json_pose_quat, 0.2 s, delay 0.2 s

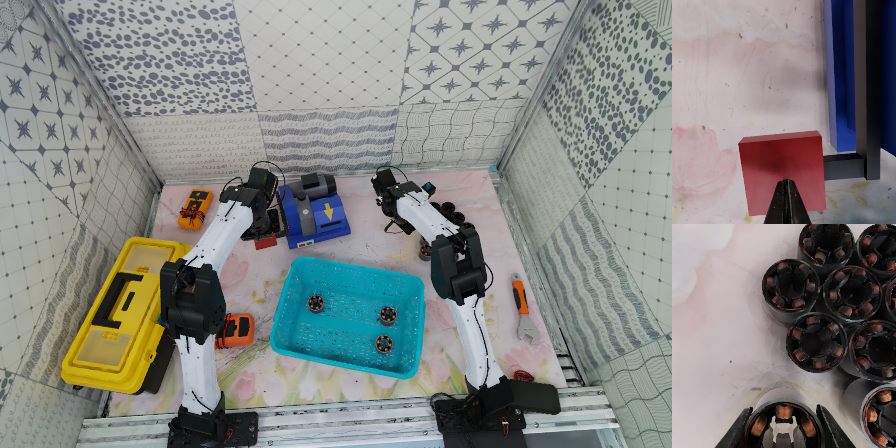R 527 -231 42, 32 -44 -84, -82 -57 -1, 43. L 466 198 115, 29 5 -96, 13 -99 -1, 2. Camera -108 22 995, 56 -2 -83, -6 -100 -1
{"right": {"position": [0.527, -0.231, 0.042], "rotation": [0.124, 0.850, -0.447, 0.252], "gripper": 0.043}, "left": {"position": [0.466, 0.198, 0.115], "rotation": [0.014, -0.987, -0.064, -0.149], "gripper": 0.002}}

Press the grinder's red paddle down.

{"right": {"position": [0.530, -0.239, 0.028], "rotation": [0.138, 0.853, -0.440, 0.244], "gripper": 0.032}}
